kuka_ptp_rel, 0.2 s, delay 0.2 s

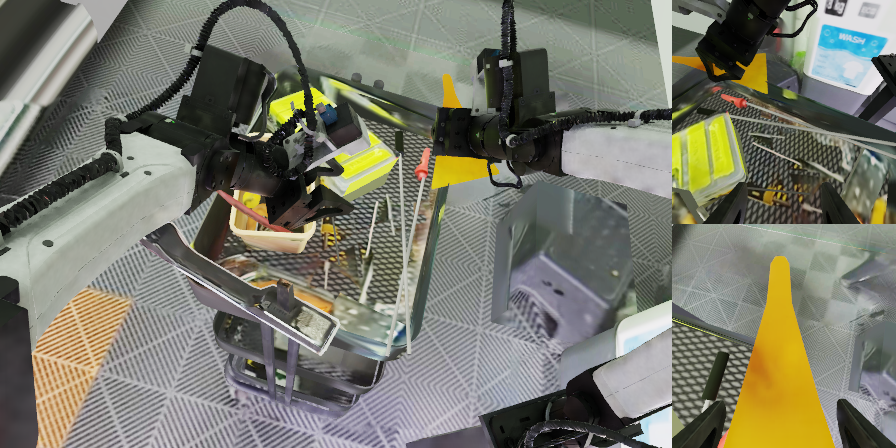R joints 4 98 56 -8 10 14, 431 -313 83, 64 -14 -76, -23 -97 -2, 78. L joints -35 114 84 -21 48 41, 327 -73 154, -8 -85 -51, -100 8 2, 52. Camera 49 76 639, 42 -24 -88, -27 -95 13

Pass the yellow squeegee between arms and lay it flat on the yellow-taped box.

R: PTP_REL {A1 -0.48, A2 -2.54, A3 2.46, A4 -4.94, A5 -2.05, A6 -2.36}
R: GRIP(73.8)
L: GRIP(51.9)
